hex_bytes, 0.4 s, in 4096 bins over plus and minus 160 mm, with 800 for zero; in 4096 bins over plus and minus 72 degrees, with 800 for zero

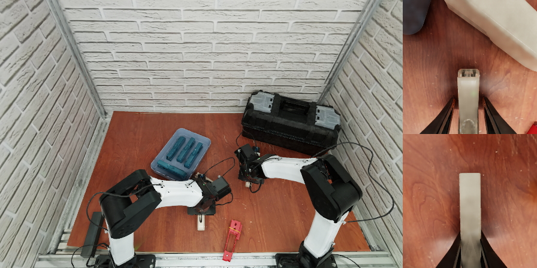R 220 855 481, 10 91 40, 97 -1 -23, 24. L 8 863 340, -1 97 24, 100 1 0, 47. Camera 877, 1 77 64, 100 -1 0

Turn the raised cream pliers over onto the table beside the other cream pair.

84781472C7FE814809FFF8587EC5297DC7DF7EC7DE
